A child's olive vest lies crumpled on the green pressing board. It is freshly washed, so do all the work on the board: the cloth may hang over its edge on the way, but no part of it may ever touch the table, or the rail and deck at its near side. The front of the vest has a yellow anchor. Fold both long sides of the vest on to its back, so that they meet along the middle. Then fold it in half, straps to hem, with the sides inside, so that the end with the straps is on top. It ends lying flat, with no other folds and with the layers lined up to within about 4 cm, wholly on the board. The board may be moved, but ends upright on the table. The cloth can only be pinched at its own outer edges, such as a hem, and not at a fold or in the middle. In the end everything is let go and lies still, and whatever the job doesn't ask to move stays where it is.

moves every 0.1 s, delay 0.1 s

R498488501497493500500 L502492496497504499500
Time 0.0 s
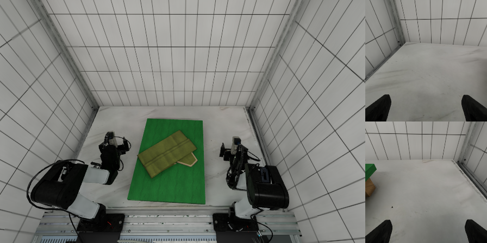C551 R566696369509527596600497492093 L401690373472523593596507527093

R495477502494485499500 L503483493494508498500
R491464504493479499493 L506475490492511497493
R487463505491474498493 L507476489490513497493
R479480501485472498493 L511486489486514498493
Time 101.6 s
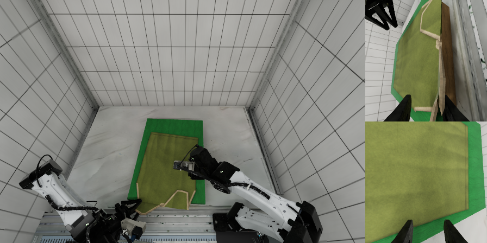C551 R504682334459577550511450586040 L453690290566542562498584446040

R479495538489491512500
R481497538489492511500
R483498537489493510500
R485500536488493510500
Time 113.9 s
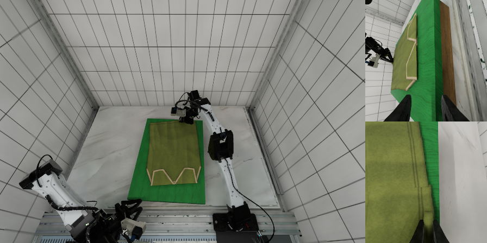C551 R492697411444580520504478598012 L453691290565543562496584446040

R501498501 L529472522479498500500
L539472516478504499500
L536486503485510502500
L540494502484512500500
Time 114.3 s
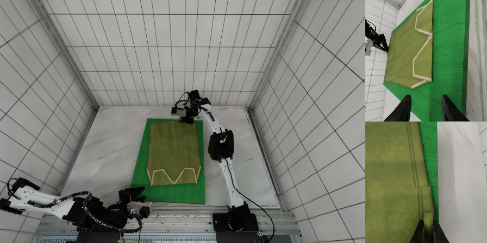C551 R492697411444580521504478597012 L457683301556554562506572431040

L543496506483511498500
L541493513483506495500
L545490514484506493500
R498499500 L548488515484507491500
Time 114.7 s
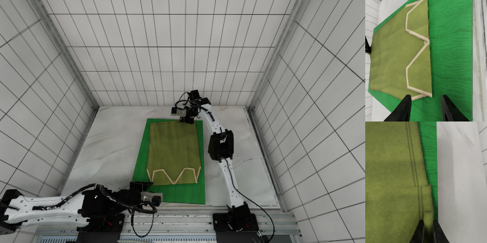C551 R493697411445581521504478597012 L466687307552569550499559419040

R498499501 L548487519485505490500
L548486522485504490500
L548488522485504491500
R498500501 L546489523486503491500
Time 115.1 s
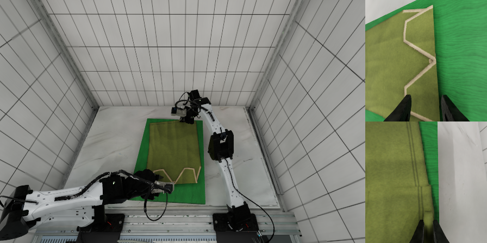C551 R493696411446581521504478598012 L477687315552576538501544410040

R498500501 L545490524485502492500
R498500502 L544492524483502492500
R498500502 L537493521484502493500
R498500501 L531497517483501494500
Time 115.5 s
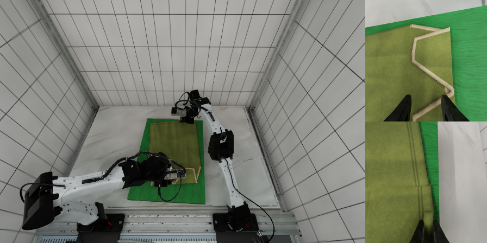C551 R493696411446581521504478598012 L490686324554580528503531405040

R498500501 L524501511483501495500
R498500501 L522503509483500496500
R498501500 L516502506486500497500
R498500500 L513502504487500497500
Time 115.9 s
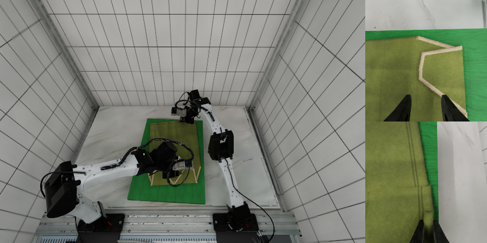C551 R493696411445581521504478597012 L496688329554582517505517402040

L511501504488500497500
L511501504489500496500
L510502504490500497500
L509502504491500497500
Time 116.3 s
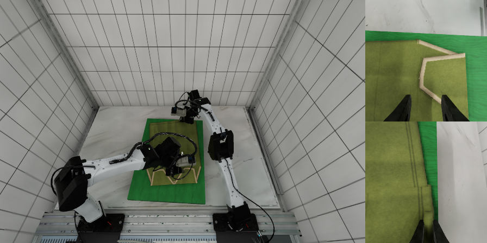C551 R493696411445581521504478597012 L499690330554583510506508401040

L510501504491500497500
L510501505491500496500
L508500504493500497500
L505499502495500497500
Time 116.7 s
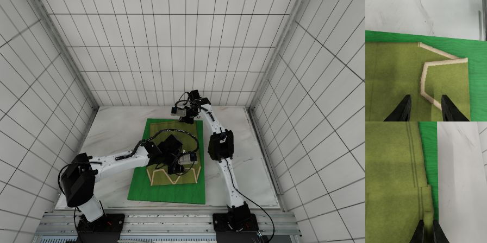C551 R492697411444580521504478597012 L501691332554584505506502400040

L504498501496501497500
L504497501497501497500
L504497501497501497500
L504497502498500497500
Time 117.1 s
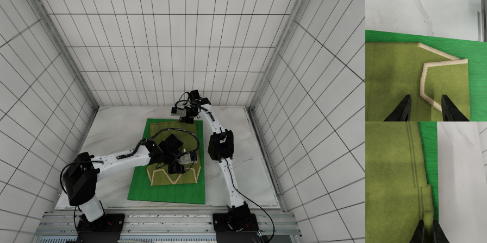C551 R492697411444580521504478597012 L501691331555584504506501400040

L503498501498500497500
L502499501
L502499501
L502499501
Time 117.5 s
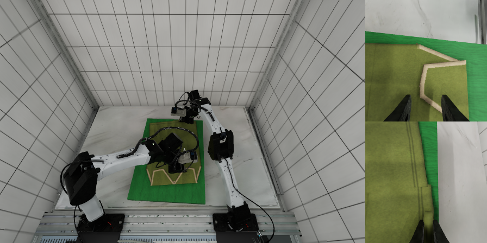C551 R492697411444580521504478597012 L501691332556583502506499400040

L502499501
L502499501
hold
hold
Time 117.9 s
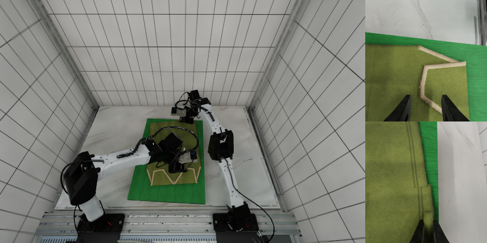C551 R492697411444581521504478597012 L502691332557582502506498400040

hold
hold
hold
L504505502500501500490
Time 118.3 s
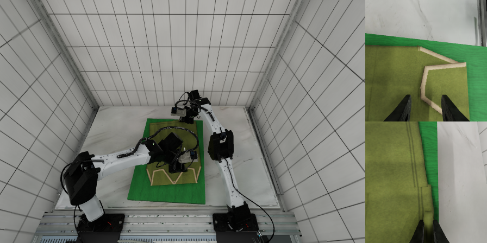C551 R492697411444581521504478597012 L502690332557582502506499400040

L508508505500502500490
L511511506500503500495
L511508506501503500500
L508505503501503499500
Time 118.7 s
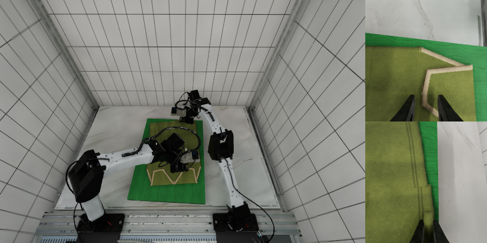C551 R492697411444581521504478597012 L504694333556583501506497400031

L505503502502503499500
L503504500502502499500
L502506500
L501510499
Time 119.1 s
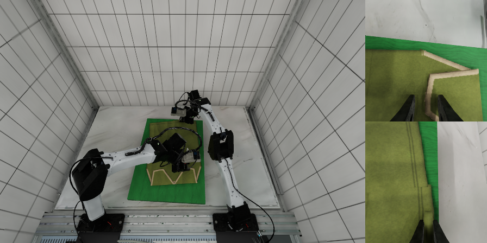C551 R492697411444581521504478597012 L505695334557582502505499400031

L499511498
L498511496
L497510496
L496508496
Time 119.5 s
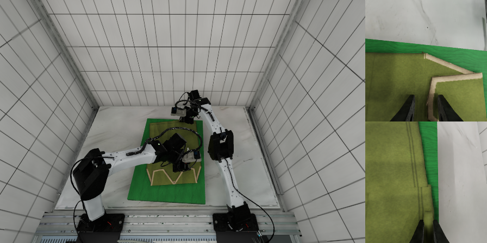C551 R492697411444581521504478597012 L506695335558582502505499400031

L496508496
L496509495
L496507496499502502494
L497505498499501501494
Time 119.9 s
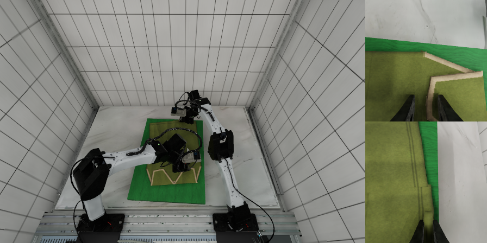C551 R492697411444581520504478597012 L506696335557582502505499400030

L497505498
L498504497
L497504497
L497504498
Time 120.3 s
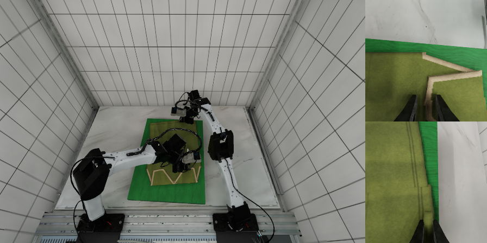C551 R492697411444581520504478597012 L506696334558582502504499400025

L497504498499500502475
L497504498499500502475
L497504499500500502489
L497503499500500502489
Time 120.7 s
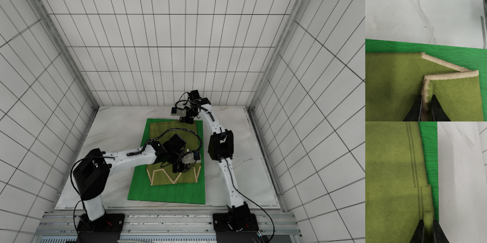C551 R492697411444581520504478597012 L506697334558581501503499400012

L497503499500500502489
L497503500
L497503500
L497503500
L497503499
L498502500
L498502500
L498502500
L498502500
L498502500
L498502500
L499502499
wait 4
L499486498502500500490
L499470496505500500490
L499457491512499501490
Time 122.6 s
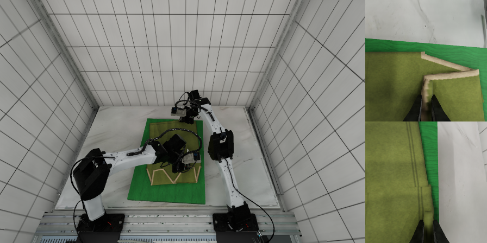C551 R493697411445581520504478597012 L505697334557582501503499400012

L502444486519500499490
L507436482525500496490
L511431483528500492490
L512437483530500491490
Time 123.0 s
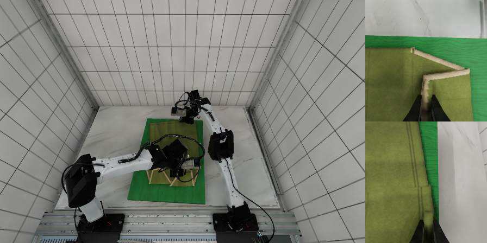C551 R493697411445581520504478597012 L502689326549586514500516401012

L512444484530499490490
L512452482530498490490
L515453481531498488490
L517456478531498485490
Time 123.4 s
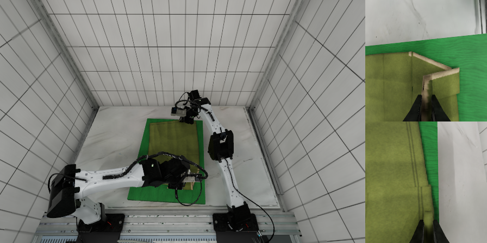C551 R493697411445581520504478597012 L501684316545582534494542409012

L518460476530498484490
L518468475527498483490
L519476473524497483490
L517477481516497484490
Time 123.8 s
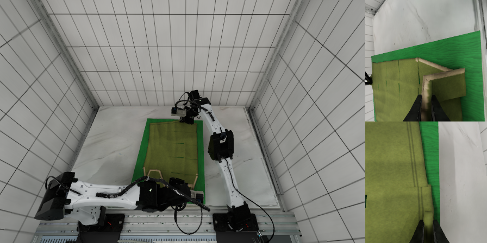C551 R493697411445581520504479598012 L502683306548567556492567426012

R499500503 L515489479511498485490
R499500503 L514503476507499487490
R499500503 L514504478504500488490
R499500503 L513504483499501491531
